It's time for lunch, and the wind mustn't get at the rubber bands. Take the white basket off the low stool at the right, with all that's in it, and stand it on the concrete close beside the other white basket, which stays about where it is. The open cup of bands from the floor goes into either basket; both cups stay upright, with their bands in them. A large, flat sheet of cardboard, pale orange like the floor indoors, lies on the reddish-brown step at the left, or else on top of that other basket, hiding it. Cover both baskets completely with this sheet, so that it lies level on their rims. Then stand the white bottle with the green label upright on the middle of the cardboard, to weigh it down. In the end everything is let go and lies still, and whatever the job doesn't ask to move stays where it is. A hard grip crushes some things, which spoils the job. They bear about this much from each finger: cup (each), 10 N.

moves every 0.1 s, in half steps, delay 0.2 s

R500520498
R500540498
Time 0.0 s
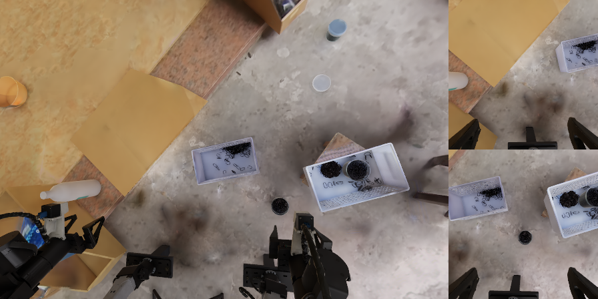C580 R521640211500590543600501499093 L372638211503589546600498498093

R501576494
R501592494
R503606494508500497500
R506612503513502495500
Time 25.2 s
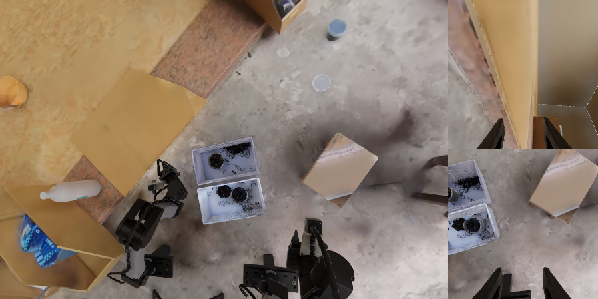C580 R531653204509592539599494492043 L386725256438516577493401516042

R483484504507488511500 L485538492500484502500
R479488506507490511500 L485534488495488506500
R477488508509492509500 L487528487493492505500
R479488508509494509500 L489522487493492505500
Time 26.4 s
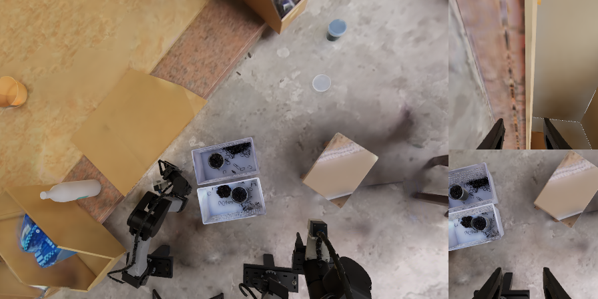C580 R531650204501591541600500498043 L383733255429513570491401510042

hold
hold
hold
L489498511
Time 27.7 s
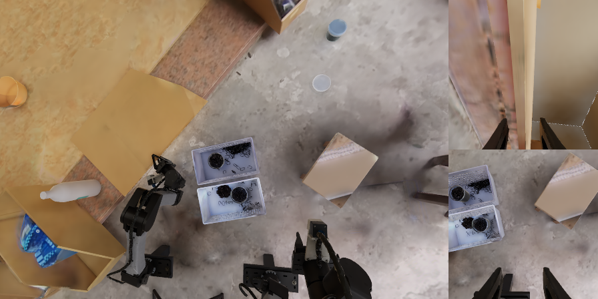C580 R531650204501591542600500498043 L374733263428513568491401510035

L499492506498506500475
L499482506498504500475
L497462506498504500476
L497442508498504500489
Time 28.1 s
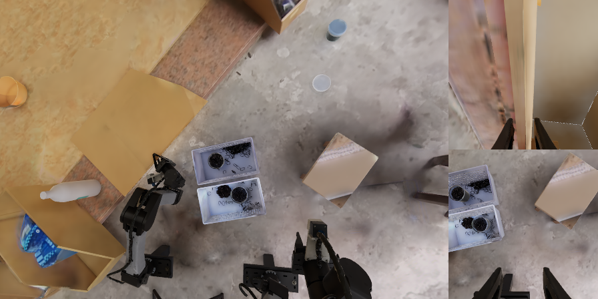C580 R531650204501591542600500498043 L374733263428514569491401511017

L499432506498504502492
L502434504498504504492
L506422499499504506494
L509402495501506508494
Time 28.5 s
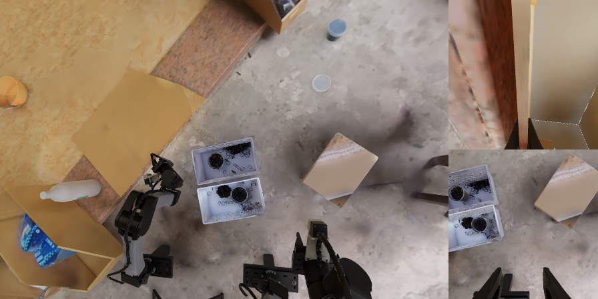C580 R531650204501591542600499498043 L374726264428512569491401509006

L517378494503510508494
L521362494507514509494
L530360499513518505494
L536366502518520502494
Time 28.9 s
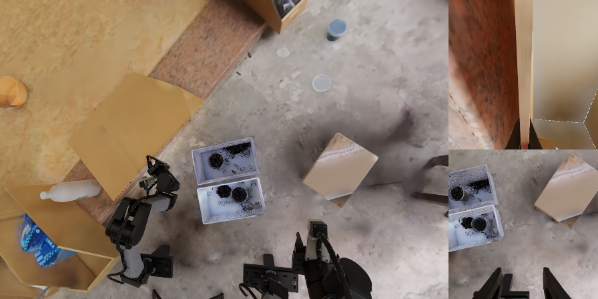C580 R531650204501591542600499498043 L373717260429513569495401514006

L534386504518518500494
L528402501516516500494
L522420504516512498494
L518430504514512498494
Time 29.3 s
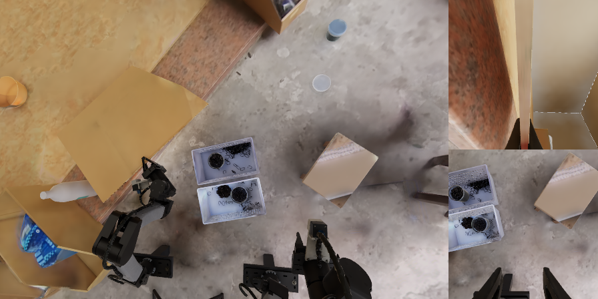C580 R531650204501591542600499498043 L377703259433510574499401513006

L515438508517510496494
L515444508517508496494
L513444509519506496494
L513444509519506496494
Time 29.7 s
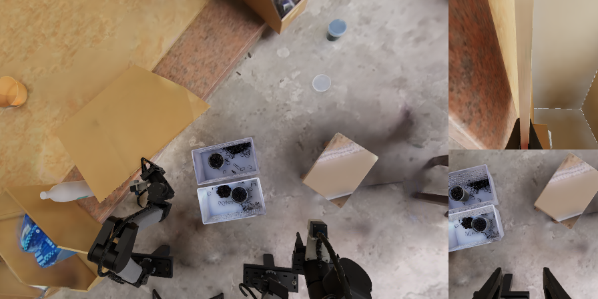C580 R531650204501591542600499498043 L378701258435510576500401514006

L513444509519506496494
L513444509519506496494
L511448509519504494494
L507460507515502496494
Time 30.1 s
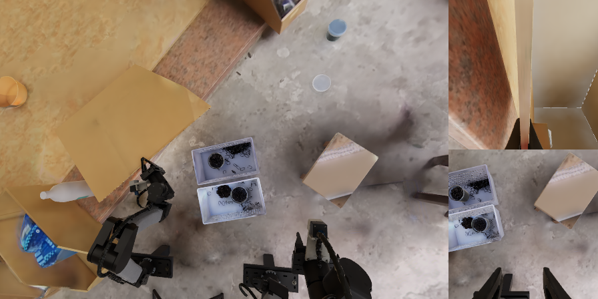C580 R531650204501591542600499498043 L378699258436510576500401513006

L504478502508502497494
L500494502
hold
hold
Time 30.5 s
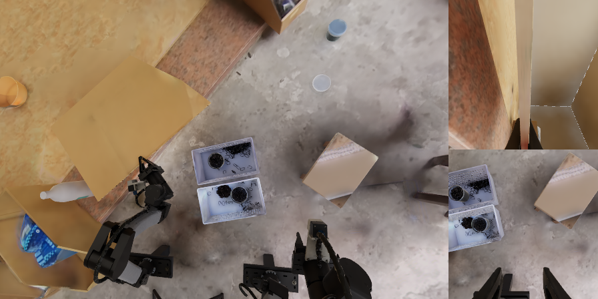C580 R531650204501591542600499498043 L379693259437506578499400506006

hold
hold
L498504500
L498504500
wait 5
L502498496500506500494
L507496493500514500494
L513486487500526500494
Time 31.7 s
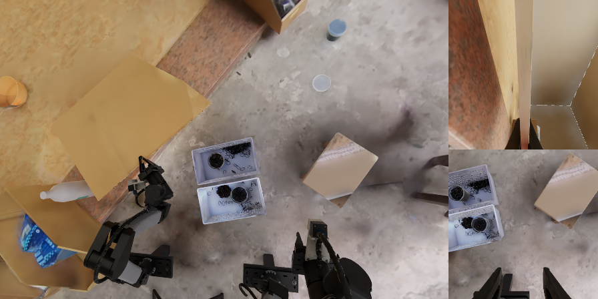C580 R531650204501591542600499498043 L380693259438506578498400506006

L521470488504538498494
L527454491508548499494
L529448493510554497494
L535448494508558497494
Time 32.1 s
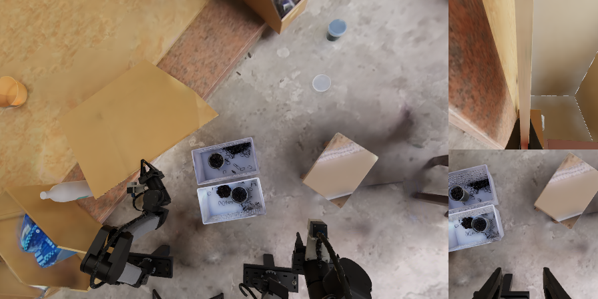C580 R531650204501591542600499498043 L381694256448509585500401511006

L539450492508562497494
L543450491508564499494
L547454489508566499494
L550456487508566499494
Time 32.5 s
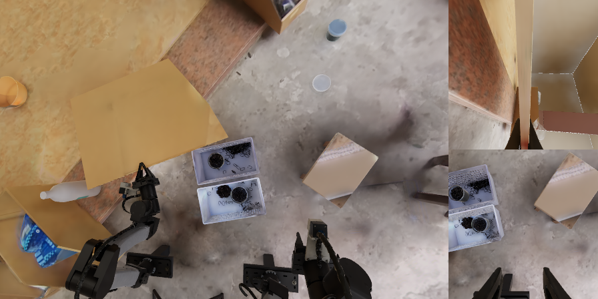C580 R531650204501591542600499498043 L384689252472510595499401511006

L552458485508568501494
L554464482506568501494
L557468478506568501494
L559474476504570500494
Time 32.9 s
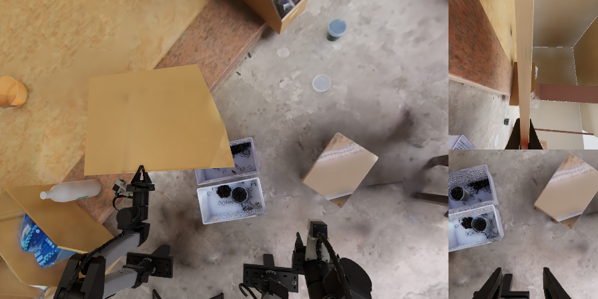C580 R531650204501591542600499498043 L387684250500509600500400509006

L559478472504570500494
L560484468504570502494
L562486466506570503494
L564488467508570501494
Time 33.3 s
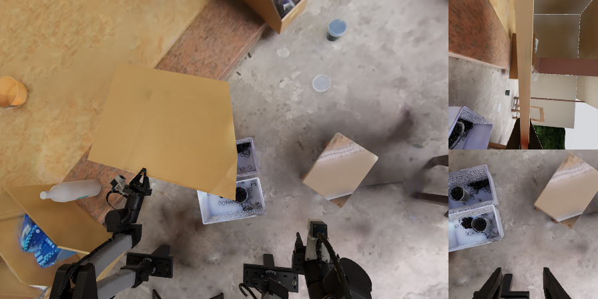C580 R531650204501591542600499498043 L392682247529509595501400509006

L562488468510570501494
L562500470510570501494
L560518468506568501494
L560532462504568500494
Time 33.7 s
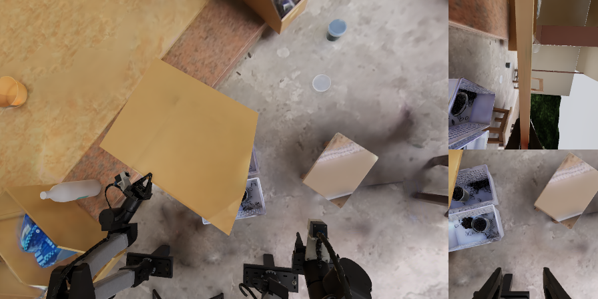C580 R531650204501591542600499498043 L399681242556508582502400508006

L559532460506568501494
L555534460508566501494
L552538461510564501494
L550550461508560501494
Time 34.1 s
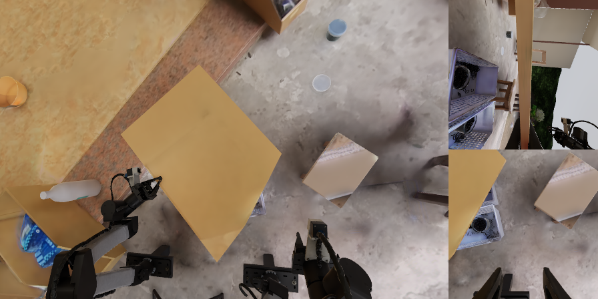C580 R531650204501591542600499498043 L407686238578508562503400509006

L549560459504558498495
L543572460502550498494
L538580462498544498495
L530584467498534498495
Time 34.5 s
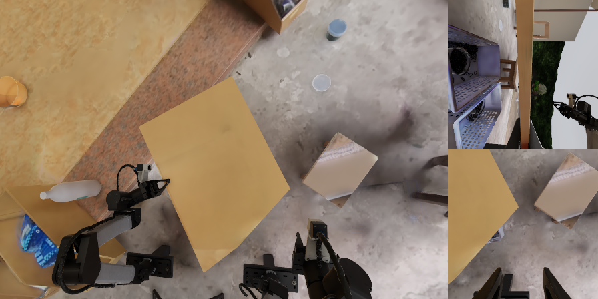C580 R531650204501591542600499498043 L413693235591506541505400503006

L521584472498528498495
L515582475498520498495
L513578477496516498495
L510572479496514496495
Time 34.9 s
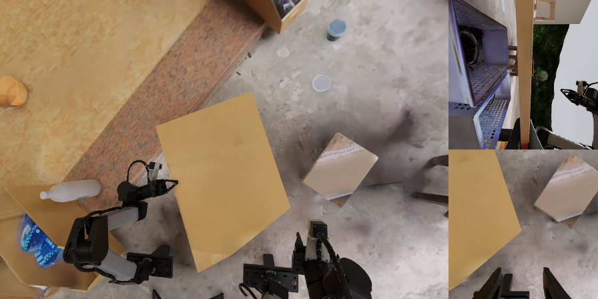C580 R531650204501591542600499498043 L416705232596506529506400502006

L510566479498512496495
L510552481500512496495
L510540481500512496495
L510526481502512496495
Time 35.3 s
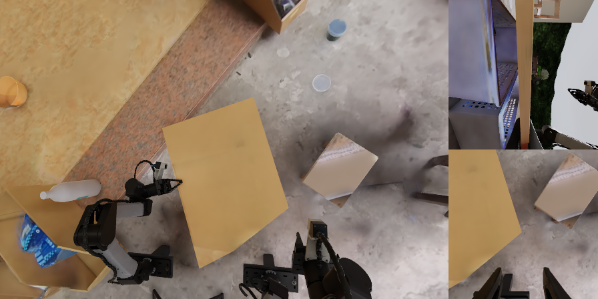C580 R531650204501591542600499498043 L416715232596507527506400504006

L510526479498512496494
L509524477494510495494
L509524477492510495494
L509522475492510495494
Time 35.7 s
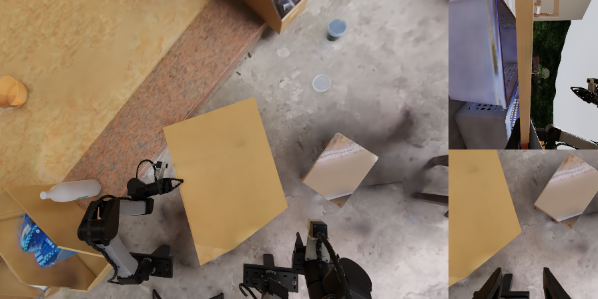C580 R531650204501591542600499498043 L416717233596506527507400500006

L509520475492510495494
L509520475492510497494
L509520475492510497494
L509518477492510497494
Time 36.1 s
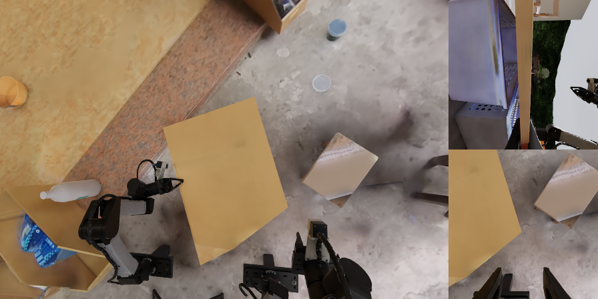C580 R531650204501591542600499498043 L416718233596506527506400500006

L509518477492510497494
L509514477494508497494
L508510479494508497494
L508506483494506497494
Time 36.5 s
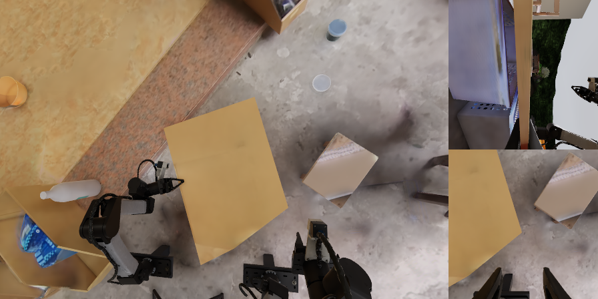C580 R531650204501591542600499498043 L416719232596506526506400501006

L505502487494504497494
L505500490496504498494
L504498496
hold
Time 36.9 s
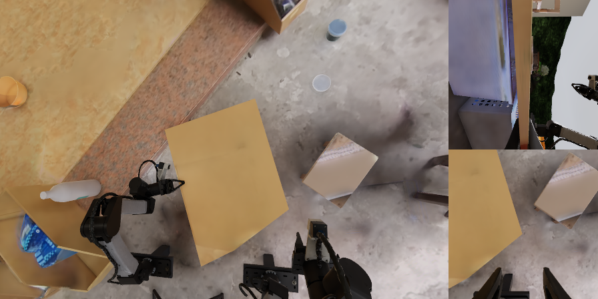C580 R531650204501591542600499498043 L417720230597506523505400502006

L500498504
L499498506
L499498506
L497500506
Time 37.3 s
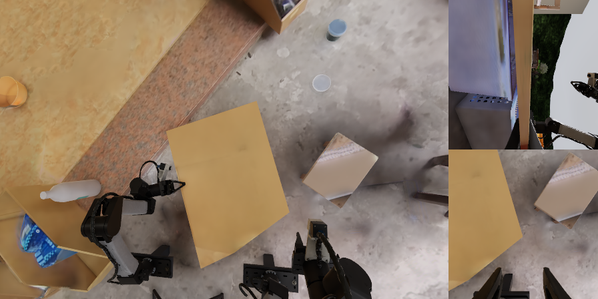C580 R531650204501591542600499498043 L418720229598505521505400502006

L497500506
L497500506
L497500506
L497500506
L497500506
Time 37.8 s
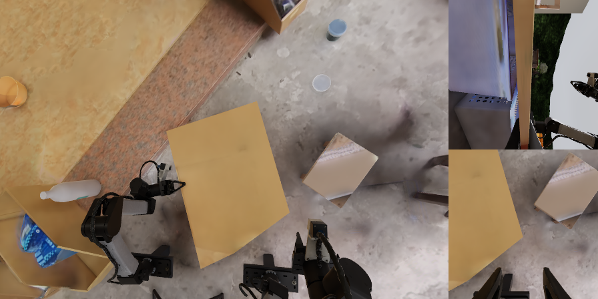C580 R531650204501591542600499498043 L418720229598505521504400502006

L497502506
L497504506500496502514
L497506506500496502508
L497516506500496502515
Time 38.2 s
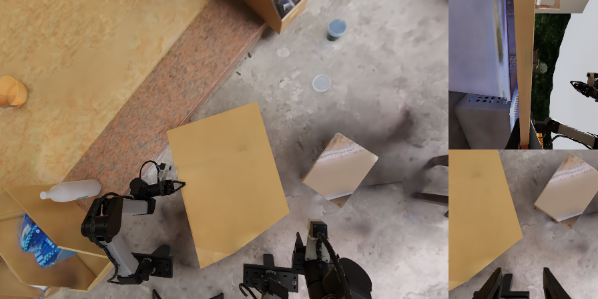C580 R531650204501591542600499498043 L418720229598505521504400503007

L495522508502496502507
L495524510504496502513
L492522515508496503508
L492514517510496503507
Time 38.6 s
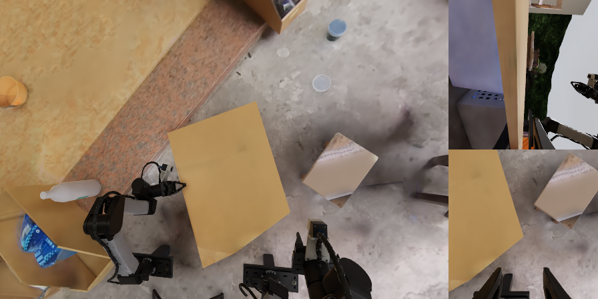C580 R531650204501591542600499498043 L418723228598505520504400507023

L492508515512496503500
L477502512512490503506
L459498508512484503505
L429494502511472505512
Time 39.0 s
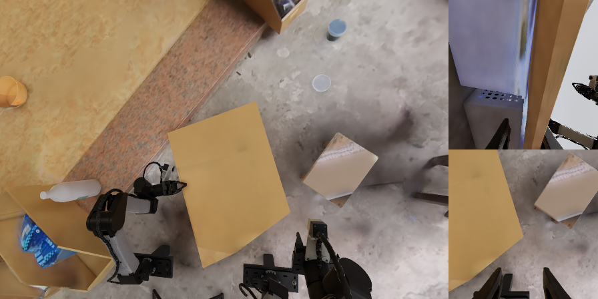C580 R531650204501591542600499498043 L418726228598505520504400508032

L401492499510462505509
L387486500511458509513
L385480504517458514508
L405472508516468520507
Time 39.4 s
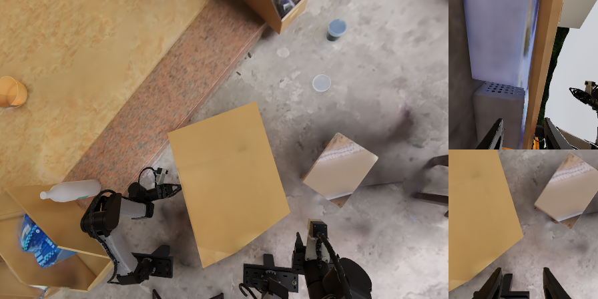C580 R531650204501591542600499498043 L409726225595506531502401512046

L420468513516476522500
L435470509509482525500
L441478502503484526500
L438468497495484530500
